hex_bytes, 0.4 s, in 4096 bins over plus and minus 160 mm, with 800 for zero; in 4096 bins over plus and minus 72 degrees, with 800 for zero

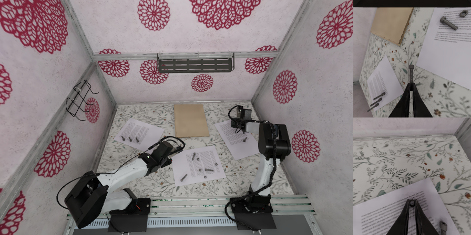R 413 845 653, 6 70 71, 100 0 -9, 12. L -68 790 380, 19 77 61, 43 50 -76, 6. Camera 880, -1 77 63, 100 1 0

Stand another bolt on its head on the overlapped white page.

7868068727FC7E2800FFF5E150F90478B5E6A71FFF
